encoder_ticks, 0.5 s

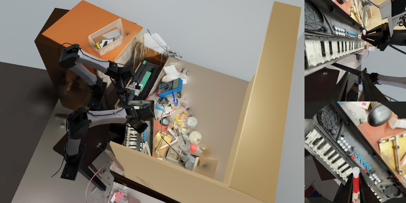R joints 31 112 89 -55 -7 -25, 346 5 176, 9 22 -97, 84 -55 -4, 14. L joints 11 65 28 -29 59 -17, 228 132 206, 37 -79 -49, 4 -51 86, 31. Camera 504 -511 1355, -9 51 -86, 99 17 0
2397,3325,3058,1425,1964,1759,14,2168,2783,2371,1718,2714,1853,31

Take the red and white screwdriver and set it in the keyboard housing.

2378,3329,2970,1509,2115,1577,7,2176,2769,2378,1710,2726,1850,32
